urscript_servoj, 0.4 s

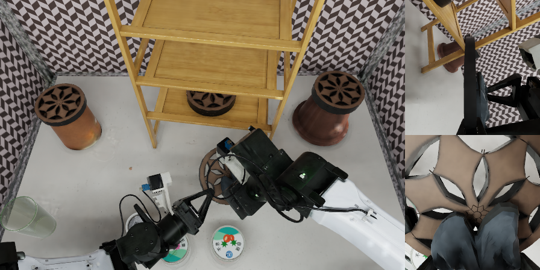R joints 43 80 73 -60 1 1, 234 -87 196, 28 25 -92, 66 -75 0, 73. L joints -63 82 19 62 -18 -64, 224 -11 193, 71 -71 -4, -28 -33 90, 9. Camera 2 -8 830, 51 1 -86, 1 -100 -1
servoj([0.7560, 1.3887, 1.2720, -1.0487, 0.0121, 0.0243]) # right
rq_move(57) # right
servoj([-1.0931, 1.4390, 0.3359, 1.0739, -0.3120, -1.1186]) # left
rq_move(230) # left

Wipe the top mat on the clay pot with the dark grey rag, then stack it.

servoj([0.7548, 1.5964, 1.5447, -1.1000, 0.0010, 0.0114]) # right
rq_move(168) # right
servoj([-1.1348, 1.4744, 0.3335, 1.1751, -0.3073, -1.1214]) # left
rq_move(255) # left
